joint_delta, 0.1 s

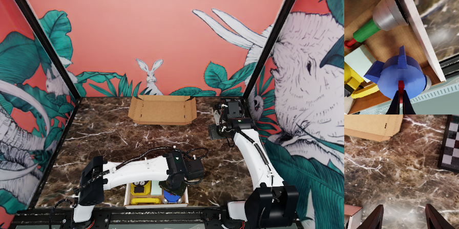R joints 4 76 70 -53 -3 -5, 329 -270 193, 49 8 -87, 18 -98 1, 56. L joints -76 117 102 -77 -1 -47, 97 -66 100, 0 4 -100, -48 -88 -3, 7. Camera -126 -58 870, 64 -1 -77, -1 -100 0

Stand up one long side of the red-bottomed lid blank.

R500500500500500500499 L498508463561499502493
